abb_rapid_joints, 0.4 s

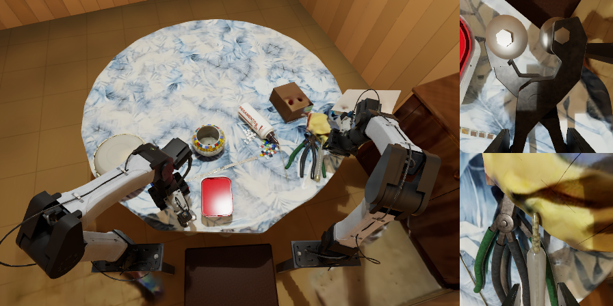R joints -17 102 70 -50 -16 0, 343 -367 64, 20 23 -95, -24 -93 -27, 34. L joints -37 81 54 -66 8 109, 155 165 80, -13 -8 -99, -56 83 1, 51. Camera -88 17 867, 46 -3 -89, -2 -100 2
T_ROB_R: MoveAbsJ [-17.4,101.7,70.0,-50.5,-16.0,-0.4], vmax, fine, tool0;
T_ROB_R: g_MoveTo 33.5;
T_ROB_L: MoveAbsJ [-36.6,81.0,54.0,-66.3,8.4,109.4], vmax, fine, tool0;
T_ROB_L: g_MoveTo 50.6;

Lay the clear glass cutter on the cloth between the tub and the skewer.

T_ROB_R: MoveAbsJ [-17.9,102.6,68.8,-50.4,-17.5,-0.5], vmax, fine, tool0;
T_ROB_R: g_MoveTo 32.5;
T_ROB_L: MoveAbsJ [-36.6,80.8,54.0,-66.4,8.4,109.4], vmax, fine, tool0;
T_ROB_L: g_MoveTo 40.3;
